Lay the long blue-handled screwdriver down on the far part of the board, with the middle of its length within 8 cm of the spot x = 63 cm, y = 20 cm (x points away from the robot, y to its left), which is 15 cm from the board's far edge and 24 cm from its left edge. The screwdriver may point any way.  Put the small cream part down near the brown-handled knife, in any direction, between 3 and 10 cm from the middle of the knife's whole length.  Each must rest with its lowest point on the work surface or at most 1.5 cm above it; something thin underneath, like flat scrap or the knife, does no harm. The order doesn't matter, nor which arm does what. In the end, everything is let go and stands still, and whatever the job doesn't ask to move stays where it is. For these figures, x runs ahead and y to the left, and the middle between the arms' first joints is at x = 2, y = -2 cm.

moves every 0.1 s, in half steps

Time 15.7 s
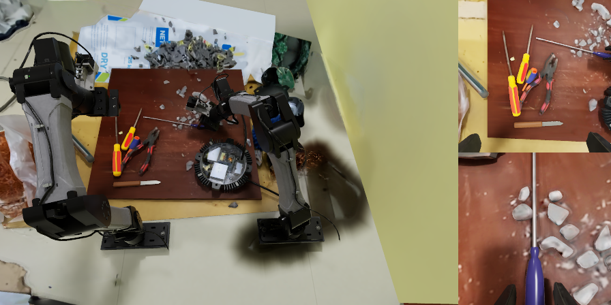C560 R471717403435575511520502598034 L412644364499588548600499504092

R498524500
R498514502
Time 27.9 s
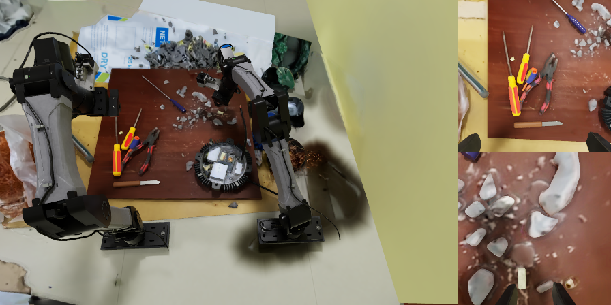C560 R491710426469593518536494593032 L412644364499588548600499504092

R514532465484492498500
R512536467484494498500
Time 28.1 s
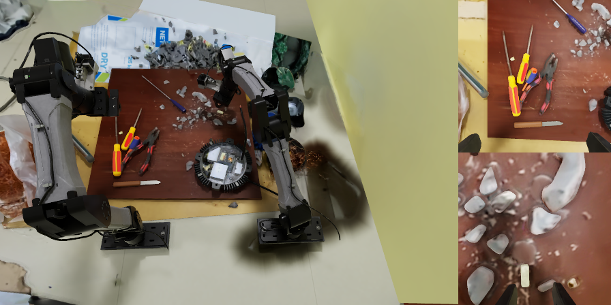C560 R491712425470594516535496593032 L412644364499588548600499504092

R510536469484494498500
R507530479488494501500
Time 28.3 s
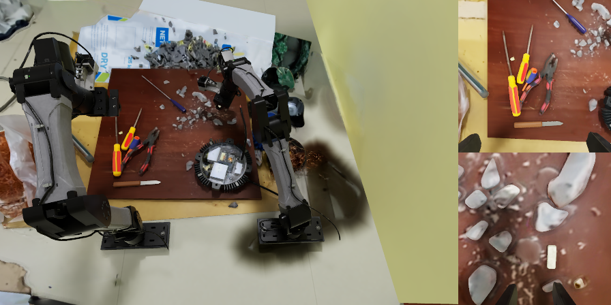C560 R492713424470594514535497594032 L412644364499588548600499504092

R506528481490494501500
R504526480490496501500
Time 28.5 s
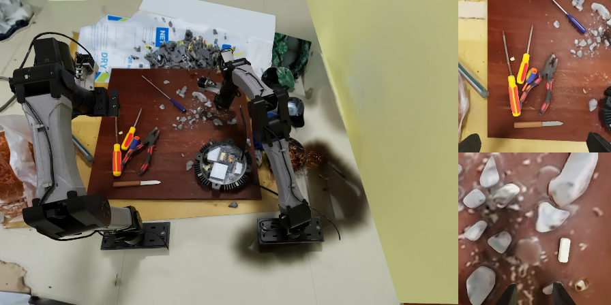C560 R492714424470594514535497594032 L412644364499588548600499504092

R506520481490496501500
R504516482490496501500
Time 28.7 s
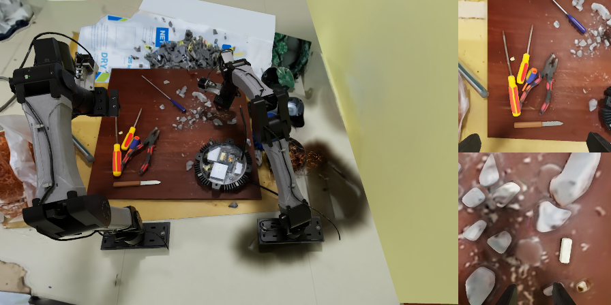C560 R492714424470594514535497594032 L412644364499588548600499504092

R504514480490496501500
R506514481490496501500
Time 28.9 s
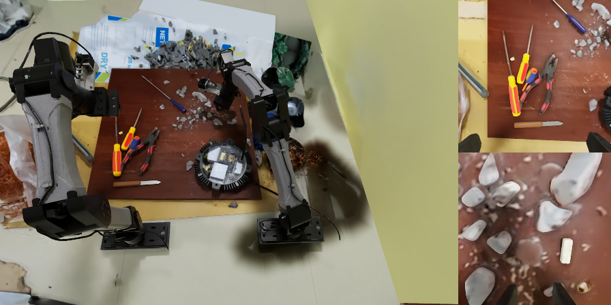C560 R492715424470594514534497594032 L412644364499588548600499504092

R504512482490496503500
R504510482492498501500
